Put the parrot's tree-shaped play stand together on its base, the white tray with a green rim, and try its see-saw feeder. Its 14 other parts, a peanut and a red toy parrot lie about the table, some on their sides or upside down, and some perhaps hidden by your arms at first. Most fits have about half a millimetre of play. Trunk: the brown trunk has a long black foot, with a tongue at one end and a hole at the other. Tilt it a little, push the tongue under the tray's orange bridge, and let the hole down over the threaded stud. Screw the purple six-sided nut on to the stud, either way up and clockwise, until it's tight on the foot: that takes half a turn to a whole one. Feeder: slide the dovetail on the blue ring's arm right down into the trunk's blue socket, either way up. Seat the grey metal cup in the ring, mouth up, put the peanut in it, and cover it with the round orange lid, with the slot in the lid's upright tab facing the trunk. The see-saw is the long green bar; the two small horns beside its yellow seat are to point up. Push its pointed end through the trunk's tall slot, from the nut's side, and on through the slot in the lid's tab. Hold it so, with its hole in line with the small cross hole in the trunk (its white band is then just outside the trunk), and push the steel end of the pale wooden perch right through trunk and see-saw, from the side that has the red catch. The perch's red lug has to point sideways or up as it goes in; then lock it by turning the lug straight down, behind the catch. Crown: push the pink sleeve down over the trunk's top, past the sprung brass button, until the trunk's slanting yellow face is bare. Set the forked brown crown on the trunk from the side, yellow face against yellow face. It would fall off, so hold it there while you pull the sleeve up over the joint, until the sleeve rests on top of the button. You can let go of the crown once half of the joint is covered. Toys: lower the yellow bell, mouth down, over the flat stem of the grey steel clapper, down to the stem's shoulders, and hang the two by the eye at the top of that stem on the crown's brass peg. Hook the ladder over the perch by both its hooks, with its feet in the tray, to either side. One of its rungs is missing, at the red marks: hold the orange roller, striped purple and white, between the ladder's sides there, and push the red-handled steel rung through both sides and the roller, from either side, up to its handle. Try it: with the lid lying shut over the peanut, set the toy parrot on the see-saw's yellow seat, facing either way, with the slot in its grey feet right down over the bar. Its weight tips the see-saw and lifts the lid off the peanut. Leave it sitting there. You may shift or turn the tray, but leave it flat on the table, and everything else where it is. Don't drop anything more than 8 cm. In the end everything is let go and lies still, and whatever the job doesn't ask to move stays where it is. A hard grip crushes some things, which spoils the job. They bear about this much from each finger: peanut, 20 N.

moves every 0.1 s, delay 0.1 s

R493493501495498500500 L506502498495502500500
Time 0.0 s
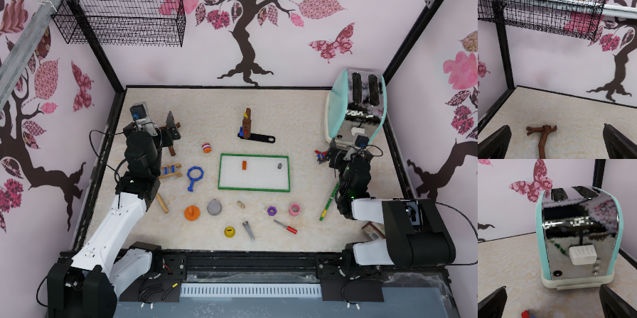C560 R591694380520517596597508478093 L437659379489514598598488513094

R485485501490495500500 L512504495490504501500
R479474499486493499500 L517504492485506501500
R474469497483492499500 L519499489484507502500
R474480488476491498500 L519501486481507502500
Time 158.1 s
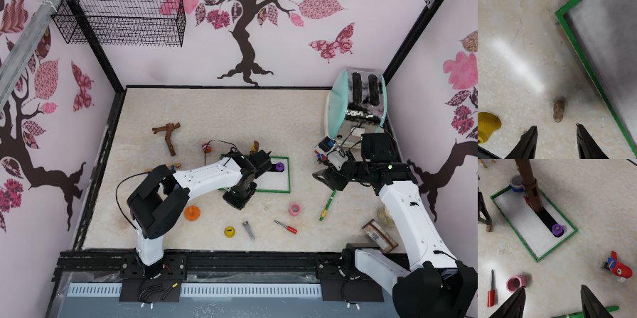C560 R560686350449574543565500576056 L500721335502600498559501581040

L502517500497502500500
L503517500497502500500
L502517500
L501515499
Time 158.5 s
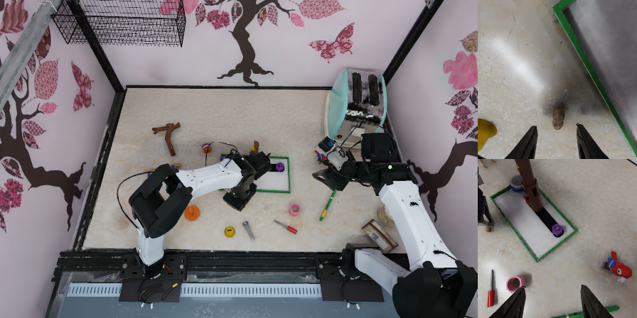C560 R560686350449574543565500576056 L501724335503600497559501580040

L501513499
L501511499
L501510499
L501510499
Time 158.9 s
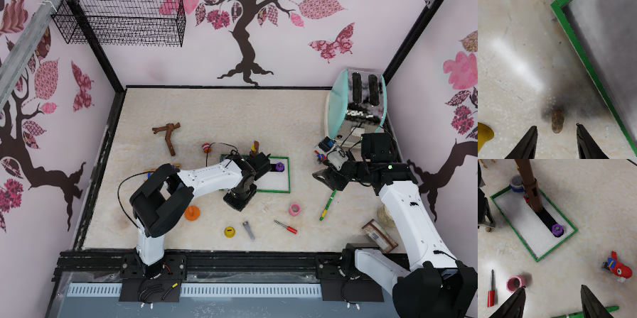C560 R560686350449574543565500576056 L501724335503600497559500580040

L500510499
L500509499
L501504500
hold
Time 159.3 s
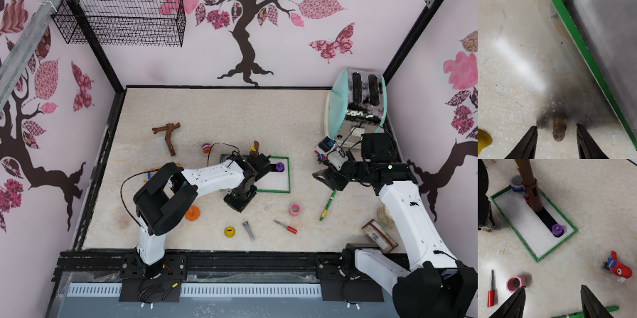C560 R560686350449574543565500576056 L501727335502600495560503580040

hold
hold
L500500501501500500495
L500500501501500500495
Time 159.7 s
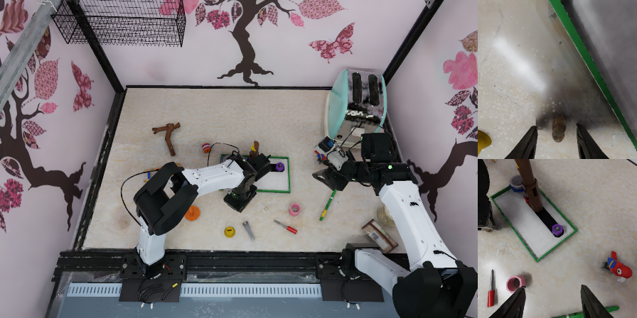C560 R560686350449574543565500576056 L501727335502600495561503579040

L500500500500500500495
L500500500500500500495
L499500499500500500495
L499500499500499500495
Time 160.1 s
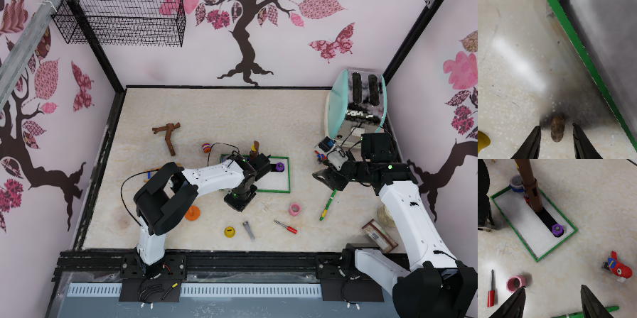C560 R560686350449574543565500576056 L501727335502600495561502579032

L499500500500500500495
L499500500500500500495
L500500500500500500495
L500500499500500500495
